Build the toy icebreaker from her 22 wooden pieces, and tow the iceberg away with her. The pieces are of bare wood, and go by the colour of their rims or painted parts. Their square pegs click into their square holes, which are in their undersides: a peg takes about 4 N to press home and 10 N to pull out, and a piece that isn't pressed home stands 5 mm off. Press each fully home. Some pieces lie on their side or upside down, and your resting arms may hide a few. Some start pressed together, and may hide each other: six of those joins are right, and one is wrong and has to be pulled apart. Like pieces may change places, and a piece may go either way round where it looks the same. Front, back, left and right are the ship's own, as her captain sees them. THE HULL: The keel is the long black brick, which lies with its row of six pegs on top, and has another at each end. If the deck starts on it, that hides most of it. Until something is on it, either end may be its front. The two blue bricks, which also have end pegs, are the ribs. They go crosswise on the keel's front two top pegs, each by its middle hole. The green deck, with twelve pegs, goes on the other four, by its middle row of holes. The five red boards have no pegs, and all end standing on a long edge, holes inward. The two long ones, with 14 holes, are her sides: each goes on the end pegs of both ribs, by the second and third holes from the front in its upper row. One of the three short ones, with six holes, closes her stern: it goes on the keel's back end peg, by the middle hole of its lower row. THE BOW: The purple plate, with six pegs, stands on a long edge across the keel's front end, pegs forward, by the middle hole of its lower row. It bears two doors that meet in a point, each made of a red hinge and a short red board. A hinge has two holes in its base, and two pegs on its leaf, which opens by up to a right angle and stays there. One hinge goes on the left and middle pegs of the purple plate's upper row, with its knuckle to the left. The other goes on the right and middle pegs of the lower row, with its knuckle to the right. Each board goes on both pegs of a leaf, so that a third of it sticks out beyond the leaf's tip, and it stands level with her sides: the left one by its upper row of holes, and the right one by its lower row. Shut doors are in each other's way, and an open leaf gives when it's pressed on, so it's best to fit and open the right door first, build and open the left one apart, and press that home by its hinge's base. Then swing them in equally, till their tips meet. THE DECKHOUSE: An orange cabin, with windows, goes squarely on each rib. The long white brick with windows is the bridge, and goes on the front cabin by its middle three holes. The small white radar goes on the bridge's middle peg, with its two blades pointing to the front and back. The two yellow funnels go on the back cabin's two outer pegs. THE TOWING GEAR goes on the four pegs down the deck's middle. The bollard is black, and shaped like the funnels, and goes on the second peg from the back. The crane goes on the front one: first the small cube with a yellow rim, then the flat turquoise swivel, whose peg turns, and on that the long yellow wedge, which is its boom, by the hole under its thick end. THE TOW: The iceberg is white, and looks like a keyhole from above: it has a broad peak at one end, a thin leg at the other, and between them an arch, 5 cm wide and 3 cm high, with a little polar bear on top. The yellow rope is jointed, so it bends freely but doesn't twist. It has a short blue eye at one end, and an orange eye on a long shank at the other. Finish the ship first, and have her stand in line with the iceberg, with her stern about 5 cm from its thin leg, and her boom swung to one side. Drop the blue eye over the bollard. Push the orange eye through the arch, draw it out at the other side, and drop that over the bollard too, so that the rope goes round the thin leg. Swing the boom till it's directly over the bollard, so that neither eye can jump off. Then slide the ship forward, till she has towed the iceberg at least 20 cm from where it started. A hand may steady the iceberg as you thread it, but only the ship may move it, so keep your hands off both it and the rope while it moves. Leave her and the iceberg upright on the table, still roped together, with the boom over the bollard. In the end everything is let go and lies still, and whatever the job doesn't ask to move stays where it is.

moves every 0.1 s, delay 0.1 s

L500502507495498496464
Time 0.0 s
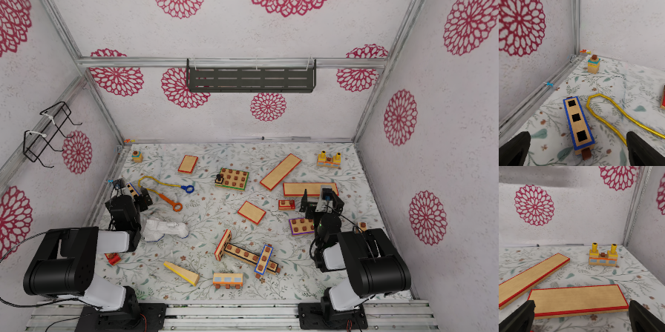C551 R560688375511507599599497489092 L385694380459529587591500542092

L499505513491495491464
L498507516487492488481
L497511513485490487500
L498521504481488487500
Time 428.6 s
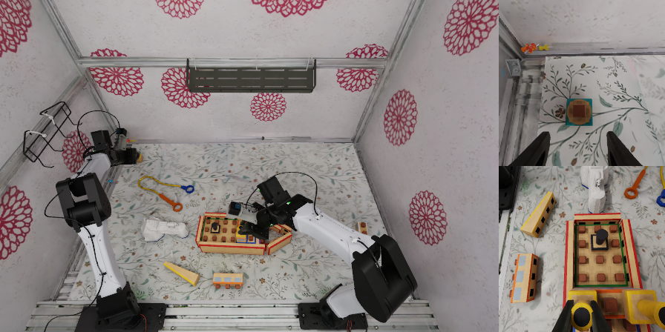C551 R490689338430572503507502600017 L367705436504570571600499496055

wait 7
R500501499499499499522
R500501499499499499522
R500501499499500499518
R499496500
R499494501
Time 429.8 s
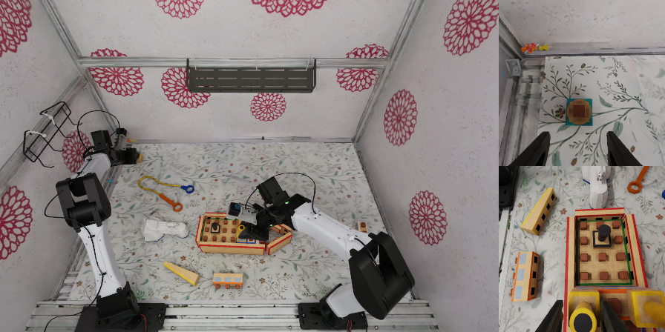C551 R490691338432573501507505600037 L367705436504570571600499496055

R500494501
R500494502
R499494501
R499494501
R499494501503499501500
R499495502
R499497502
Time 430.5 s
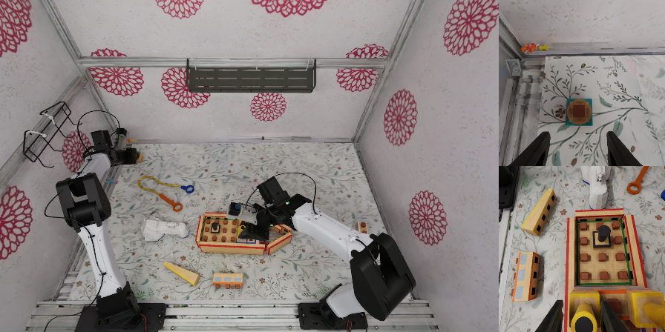C551 R490690338431573502507504600037 L367705436504570571600499496055

R500498502
hold
hold
hold
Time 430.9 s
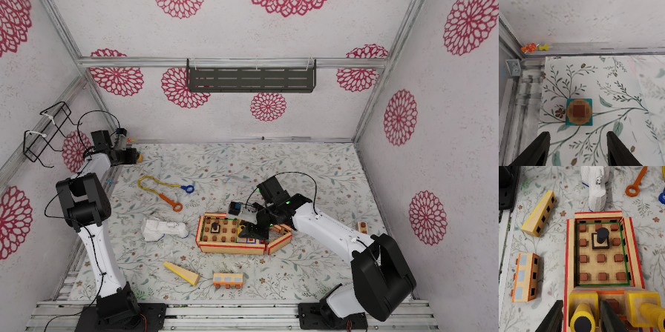C551 R490689338431572502507504600037 L367705436504570571600499496055

hold
R507493501500501500500
R514486502
R519480501
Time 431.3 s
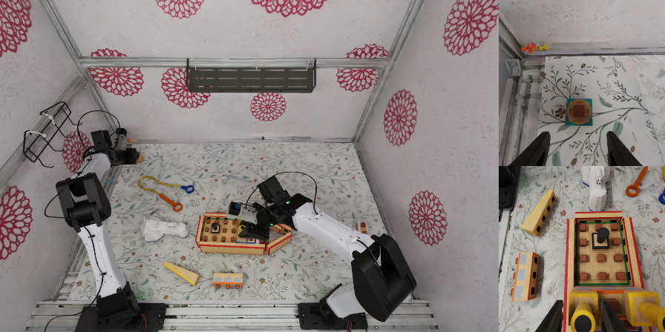C551 R491689338431573503507503600037 L367705436504570571600499496055

R521478499
R510472499496499493500
R499466501493498485500
R494467504493498479500
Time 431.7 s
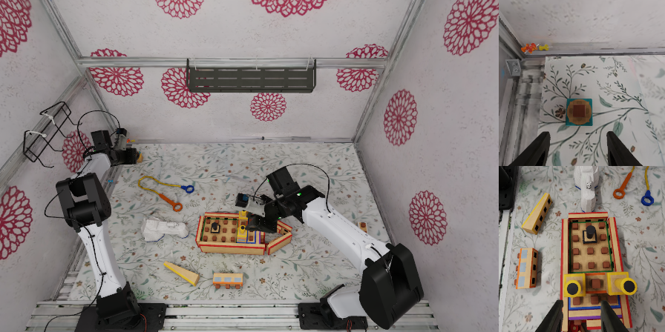C551 R495675343433574507509499600037 L367705436504570571600499496055

R497483500491499473500
R505508494488500468469
R509519494489500465469
R510531495491500465484
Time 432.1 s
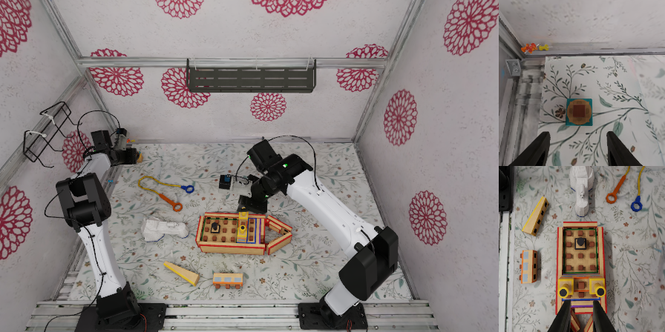C551 R490665346447585505507498600013 L367705436504570571600499496055

R510536496493499466500
R510544497495499467500
R509546500497498469500
R509539500498499475500
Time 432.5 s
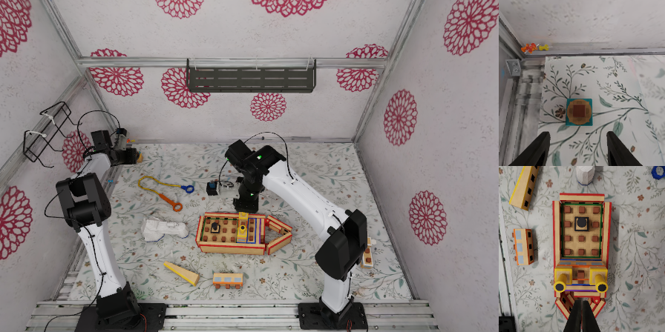C551 R490672347473596502503499600003 L367705436504570571600499496055

R508533500499500481500
R507528499499501486500
R505527499499501489500
R504530497498501490500
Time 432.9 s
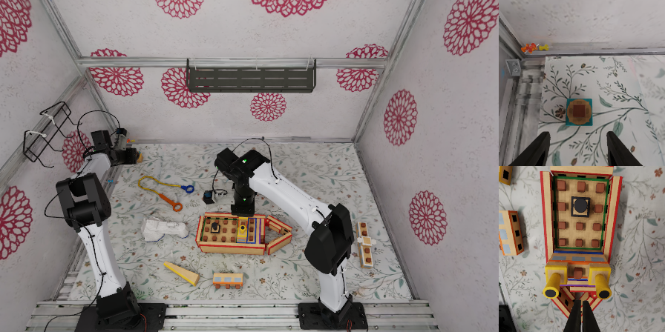C551 R491679348488599504500496600003 L367705436504570571600499496055

R503531497497501490500
R502529498497501491500
R500527499497501492500
R501527498497501493500
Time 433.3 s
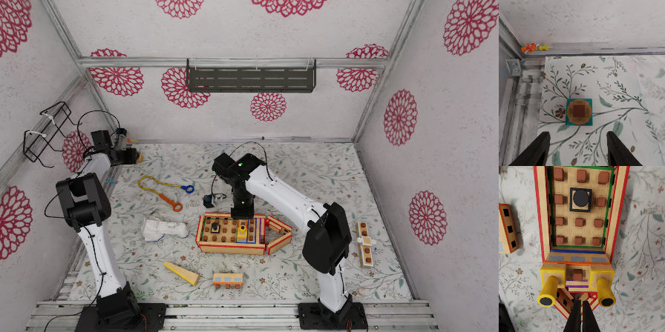C551 R491683348493600504499496600003 L367705436504570571600499496055

R501527497497501492500
R502525496497501493500
R501522496497501494500
R502520496496502495500
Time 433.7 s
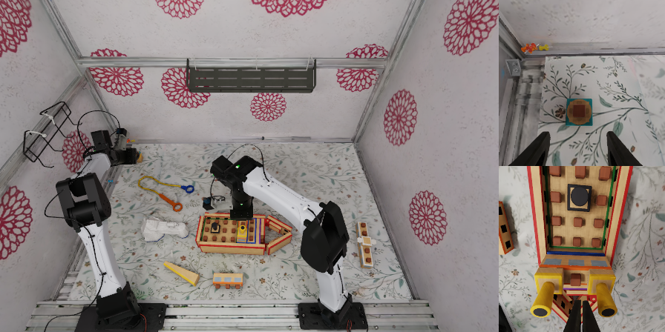C551 R491685348495600505498495600003 L367705436504570571600499496055

R502518496496502495500
R502518495496502495500
R502516496497501495500
R501509497498501497500
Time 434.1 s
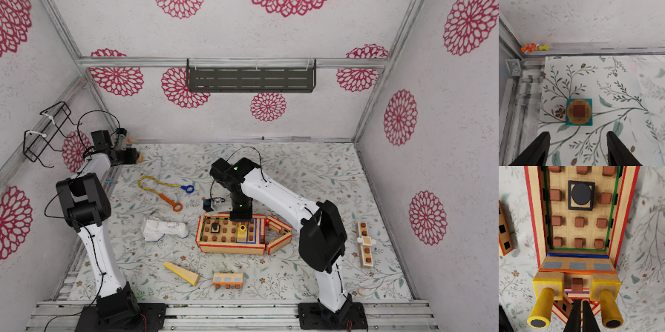C551 R491688347498600502499498600003 L367705436504570571600499496055

R500502499
hold
hold
hold
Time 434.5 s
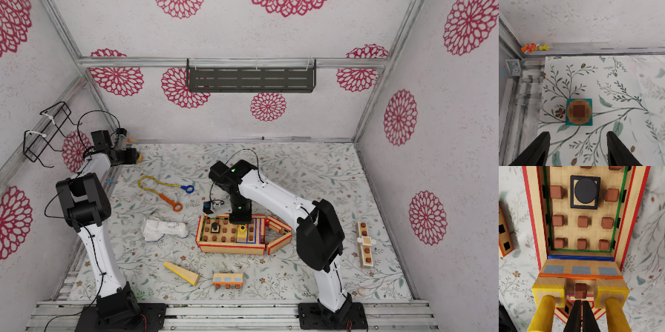C551 R491690347500600501500499600003 L367705436504570571600499496055

R501502500
R501505500
R501508500
R500508500
R502516498498499498500
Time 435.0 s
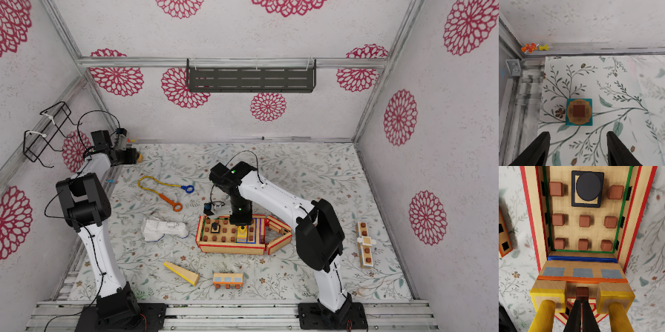C551 R492692346501600500500500600003 L367705436504570571600499496055

R505525496496499495500
R508534493493499492500
R512544490490499488500
R513542490489499488500
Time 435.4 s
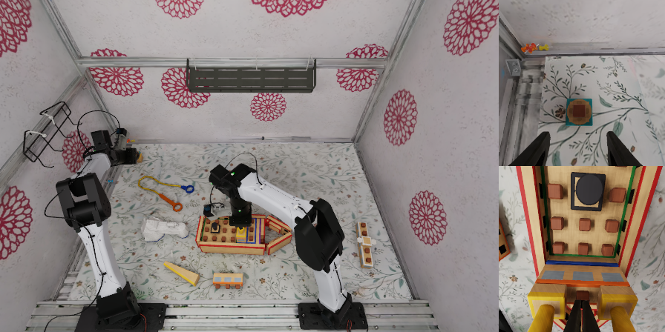C551 R491695346500600501500499600003 L367705436504570571600499496055

R513539490490499488500
R510529493493499492500
R507519495495500495500
R504508498498500498500
R501498501501500501500
R501490501
R502481500
R502482500
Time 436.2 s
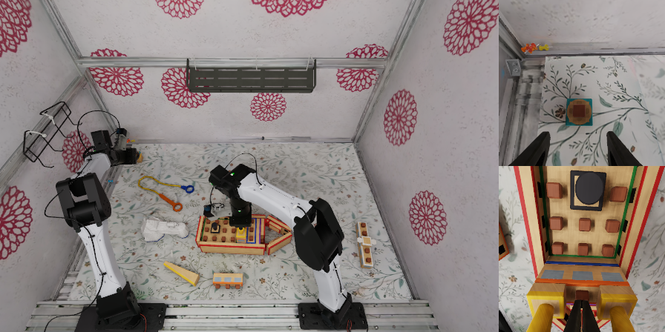C551 R491694346501600500500500600003 L367705436504570571600499496055

R502484500
R503490499
R503491499
R502491500
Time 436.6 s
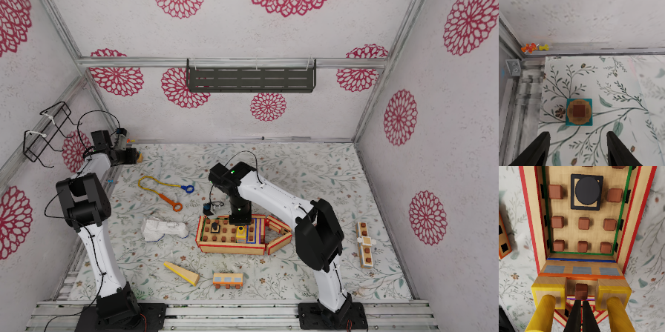C551 R491692346500600501500499600003 L367705436504570571600499496055

R501491500
R501493501
R502495500
R501496500
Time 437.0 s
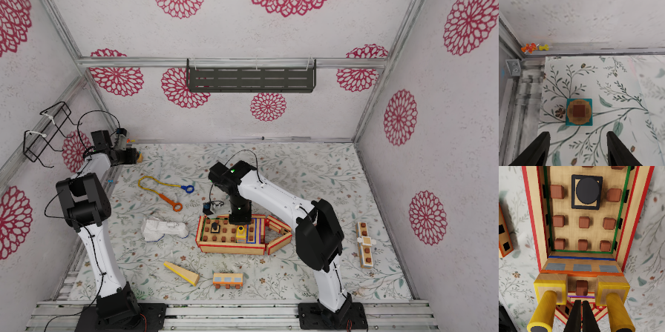C551 R491691346500600501500499600003 L367705436504570571600499496055

R501497500
R500497501
R500497501
R500497501
R499497500
R499497500
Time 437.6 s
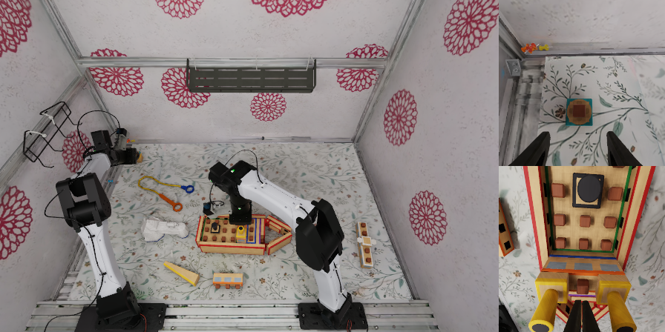C551 R492691346501600500500500600003 L367705436504570571600499496055

hold
hold
hold
hold
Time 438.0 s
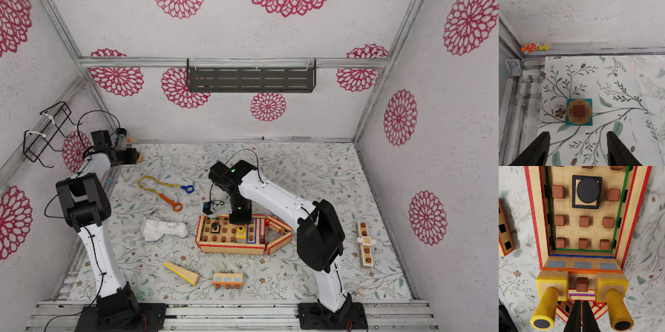C551 R491690346500600501500499600003 L367705436504570571600499496055

L501505506
L502510511
L502513515
L502518515
L504524512
L504524510497500500500
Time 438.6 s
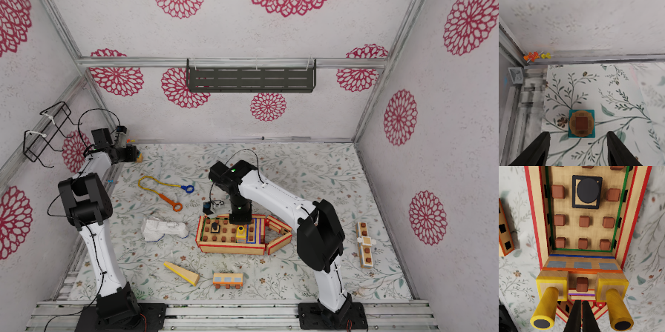C551 R491690346500600501500499600003 L367705440503569572600499496055

L502521510
L501518509
L500519508
L501520508497499499500
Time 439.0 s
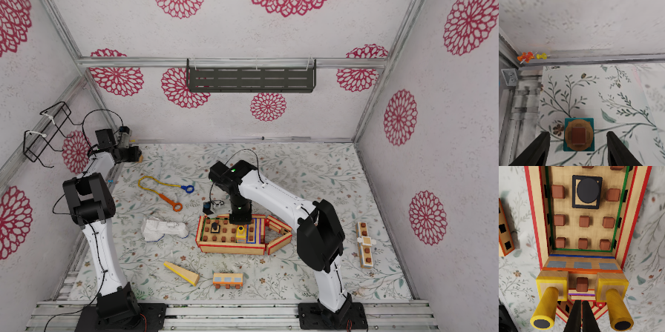C551 R491690346500600501500499600003 L367707442503569573600500496055

L502519506497499499500
L502518503497499499500
L503516501497499499500
L502515501497499499500
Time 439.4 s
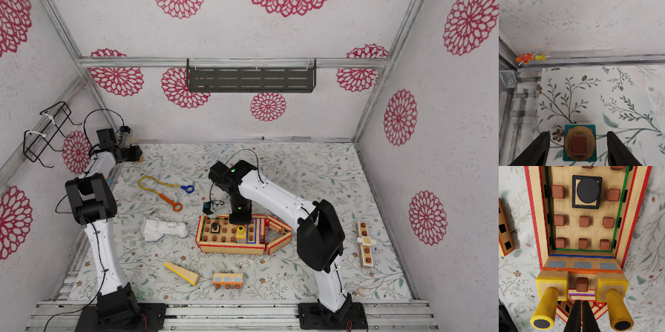C551 R491690346500600501500499600003 L367708444503569572600500496055

L502515501497499499500
L502515501
L502514501
L501510500
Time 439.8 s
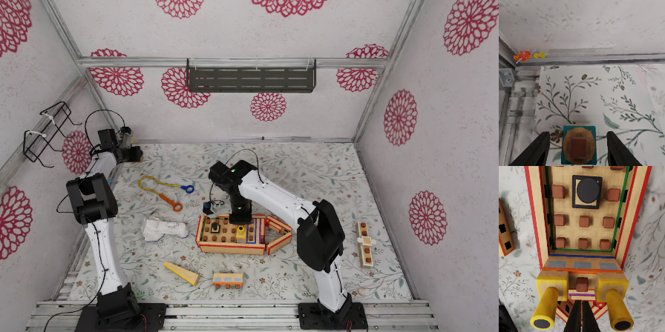C551 R491690346500600501500499600003 L368711444503570571600499497055

L500504500
L499498501
L499496502
L499497501
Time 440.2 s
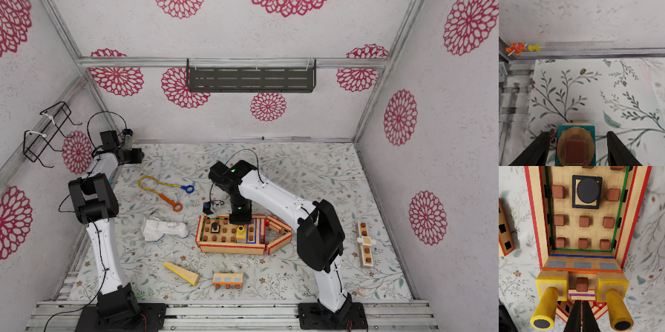C551 R491690346500600501500499600003 L368713444503571570600499497055

hold
hold
hold
R500486500502504502500 L500500500500501500460
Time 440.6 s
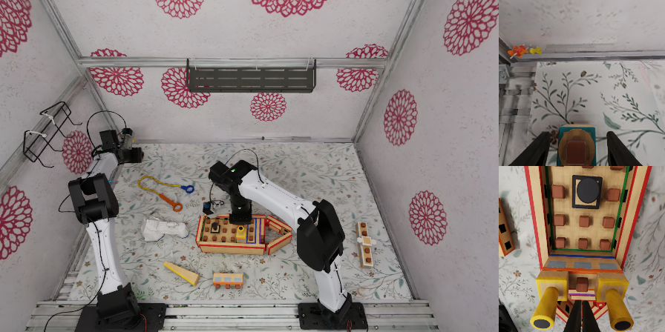C551 R491690346500600501500499600003 L368712444503571571600499497055

R500471500503508504500 L500500500500500500460
R501467500503509505500 L500500500500500500464
R503466499505514507500 L500500500500500500471
R505471496504518507500 L500500500500500500471
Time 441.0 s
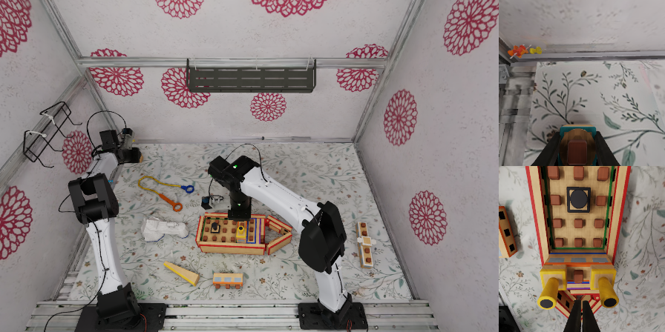C551 R491682347495600506506494600003 L368712444503571571600499497030

R509475491504521508500 L500500500500501500471
R513479488504523510500
R518484483504524511500 L500485499
R519487483505524512500 L500470498500500500490
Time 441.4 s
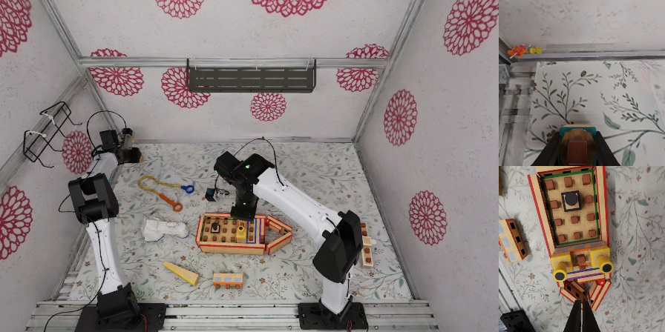C551 R494674344489599511522491597003 L368712444503571570600499497030

R510493491504519510500 L501471499
R507498494503517510500 L507466490
R506502495502516510500 L513463480500502500490
R509505491502516510500 L518456474500503501490
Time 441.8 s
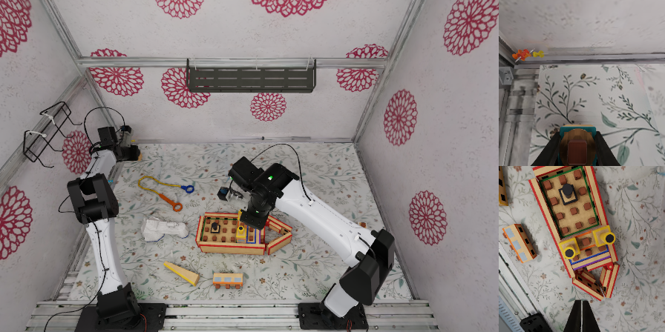C551 R501671337482597517541491591003 L369710441504573568600498497030

R513506487503516511500 L526450475503506502490
R516509485503516512500 L534453476505508502490
R518515483503516512500 L539463475504510502490
R509512491502513510500 L530472484504509501490
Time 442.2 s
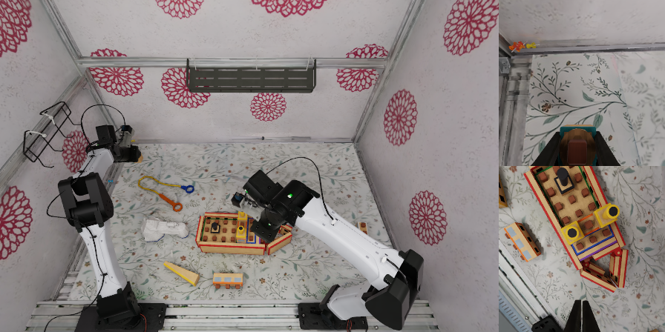C551 R508672331478595522552493585003 L375701433506575566600498494030

R508515493502512510500 L532477491505511501490
R508520493502513511500 L537479494505513501490
R514528486502514512500 L545480492504515501490
R509518491502512510500 L539478495505513501490
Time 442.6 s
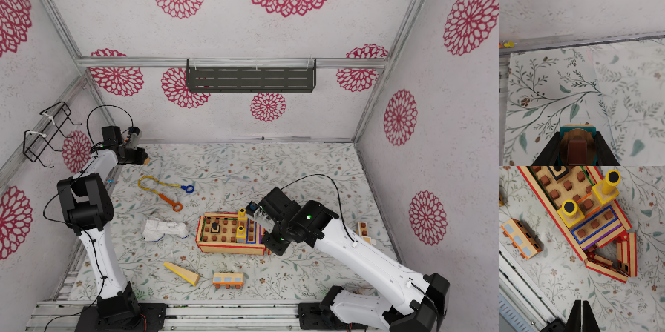C551 R516680324474593526563496578003 L387700429512576564599498483030

R498507501502508508500 L540475493505513501490
R490501508502505506500 L539476490504514501490
R491503508501503504500 L544478487504515501490
R493504506500502503500 L534479488503512500490
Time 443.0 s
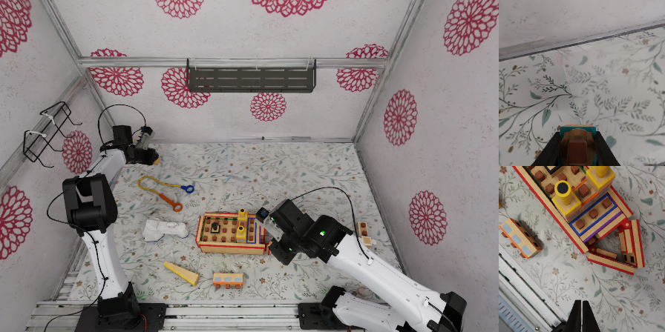C551 R517680322470591529567498574003 L397698428519575563596499473030

R494505506500502502500 L538481485503513500490
R494505504 L540482483503514500490
R496503503 L544483479502516500490
R498501501 L536482484503513500490
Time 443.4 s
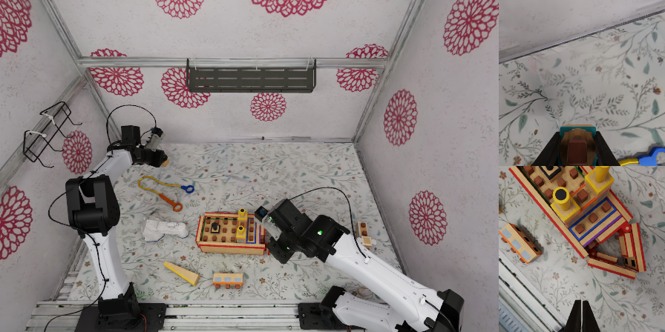C551 R516681324469590530568499573003 L410697424526576560592499461030

L536481483503514499490
L537483479502514499490
L542484475502516499490
L534484479502513499490
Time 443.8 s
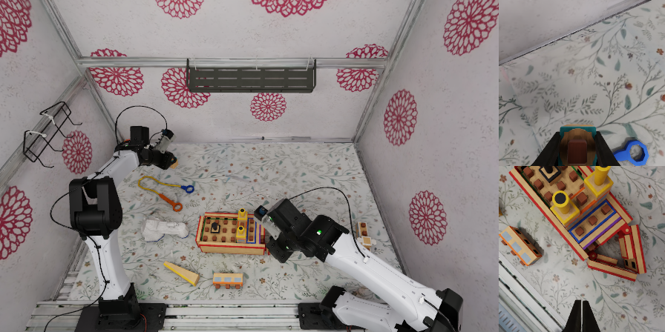C551 R515681324469590530568499573003 L419696421532576557587500451030

L536483477502514499490
L536484474502515499490
L540485469502516499490
L532485475502513499490
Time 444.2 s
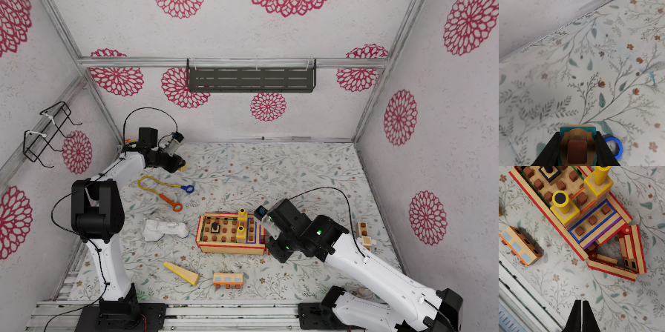C551 R516681324469590530568499573003 L431695415540576552580500440030

L534485474502514498490
L534485472502515498490
L538487465501517498490
L529486471502514498490
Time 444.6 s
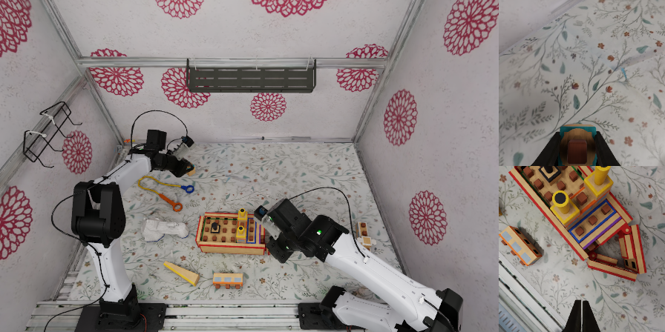C551 R516681324469590530568499573003 L441694408546576546572499430030

L531486470502514498490
L531487468502515498490
L535488462501516498490
L527487469501514498490
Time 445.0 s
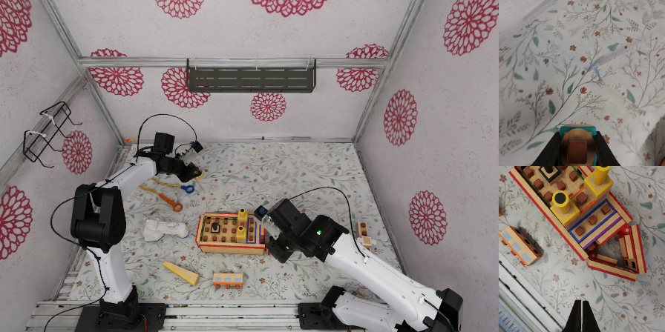C551 R516681324469590530568499573003 L449693402550576541564499423030

L528487466502514497490
L527487464502515497490
L530489459501517497490
L524487469502514497490
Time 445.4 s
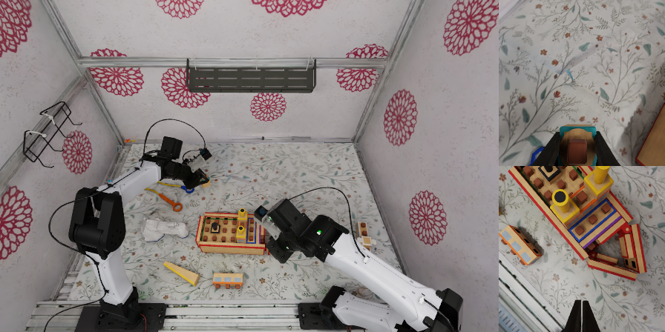C551 R516681324469590530568499573003 L457693394555576534553499416030

L525488465502514497490
L524490461501515497490
L527490455501517497490
L529488452501518496490
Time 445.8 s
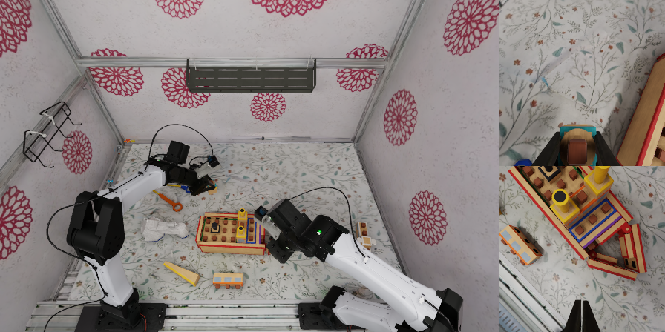C551 R516681324469590530568499573003 L465692385559576527542499409030

L528489450501519496490
L525489450500518496490
L523490450500518496490
L521491448500519496490
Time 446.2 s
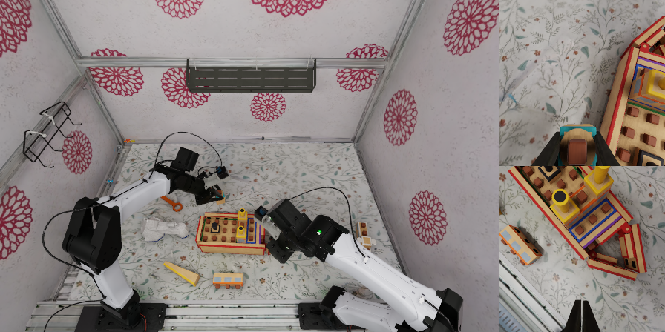C551 R516681324469590530568499573003 L475691371565575516525499403030

L519492448500518496490
L517494449500518496490
L514496453499516496490
L511498458499515496490
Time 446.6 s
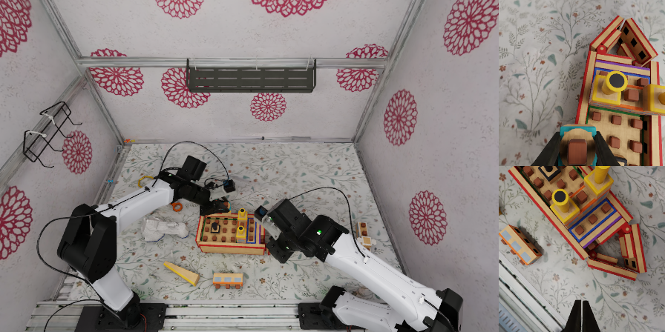C551 R516681324469590530568499573003 L480691360567574507511499401030

L509498463499512496490
L506496470499510496490
L505498477500507496490
L504500484500506496490
